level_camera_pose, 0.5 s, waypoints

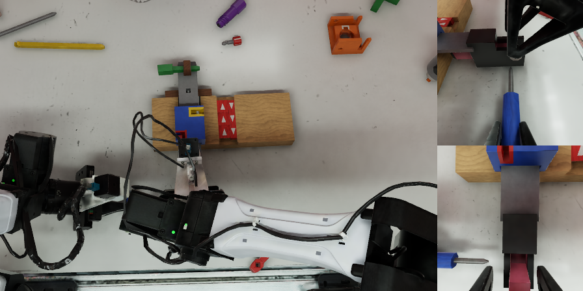R -15 806 160, -5 91 42, 100 1 9, 44. L -123 829 162, 87 49 4, 4 1 -100, 16. Camera 854, 4 95 31, 100 -4 0
R496701290495591542600501509044 L469707290587549504504501400016

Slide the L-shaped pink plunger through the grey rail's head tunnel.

R498702285497590543600500506044 L469707290588548504504502400000
